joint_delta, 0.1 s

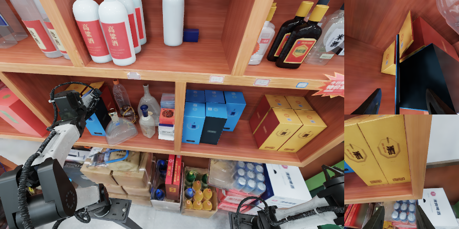R joints -81 95 54 -31 -70 -61, 205 -588 151, 94 5 -33, -1 -99 -16, 42. L joints 24 70 48 2 -2 58, 367 484 259, 84 42 -34, -3 -59 -81, 62. Camera -107 12 734, 68 7 -73, 11 -99 0

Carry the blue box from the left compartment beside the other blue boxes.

R500500500500500500501 L509529518528495508487
